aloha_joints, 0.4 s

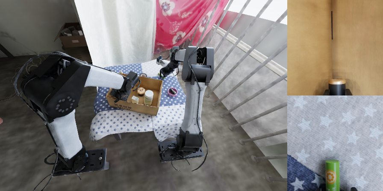R joints -8 136 105 -40 -16 -39, 528 -257 25, 34 23 -91, 55 -83 0, 33. L joints -38 111 64 -34 -33 -11, 341 84 36, 43 35 -83, -29 -82 -50, 19. Camera -65 -17 580, 59 -10 -80, -11 -99 4
[-0.659, 1.936, 1.114, -0.594, -0.571, -0.197, 0.20, -0.140, 2.380, 1.828, -0.699, -0.273, -0.686, 0.35]

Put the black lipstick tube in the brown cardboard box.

[-0.659, 1.933, 1.114, -0.586, -0.569, -0.195, 0.34, -0.140, 2.371, 1.809, -0.684, -0.273, -0.686, 0.02]
